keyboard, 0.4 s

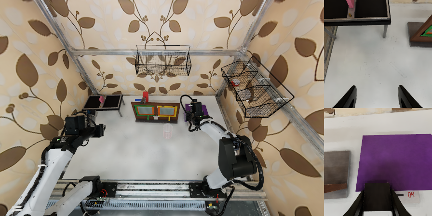R 210 688 496, 5 71 70, 100 0 -8, 36. L -370 602 344, 1 72 70, 100 0 -1, 59. Camera 801, 0 78 63, 100 0 0

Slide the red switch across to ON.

R> a1 f1 s1 z22
